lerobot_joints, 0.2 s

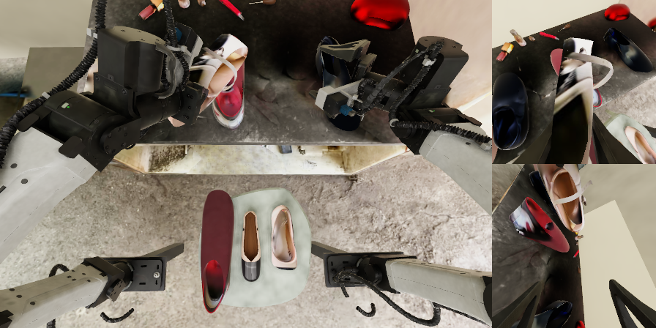R joints 2 94 59 8 -49 -86, 432 -165 218, 55 78 -29, 49 -2 87, 93. L joints -28 90 77 -31 0 -1, 393 98 224, 63 -33 -70, -46 -89 1, 41. Camera 135 2 638, 23 -1 -97, -2 -100 1
{"right_j1.pos": 2.4, "right_j2.pos": 93.8, "right_j3.pos": 59.0, "right_j4.pos": 8.1, "right_j5.pos": -48.8, "right_j6.pos": -86.3, "right_grip.pos": 99, "left_j1.pos": -28.4, "left_j2.pos": 90.5, "left_j3.pos": 77.0, "left_j4.pos": -31.4, "left_j5.pos": -0.2, "left_j6.pos": -0.9, "left_grip.pos": 43}

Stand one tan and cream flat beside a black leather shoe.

{"right_j1.pos": 6.5, "right_j2.pos": 109.4, "right_j3.pos": 61.9, "right_j4.pos": 42.5, "right_j5.pos": -59.4, "right_j6.pos": -83.9, "right_grip.pos": 99, "left_j1.pos": -28.6, "left_j2.pos": 87.7, "left_j3.pos": 77.0, "left_j4.pos": -30.6, "left_j5.pos": 1.0, "left_j6.pos": 1.0, "left_grip.pos": 16}
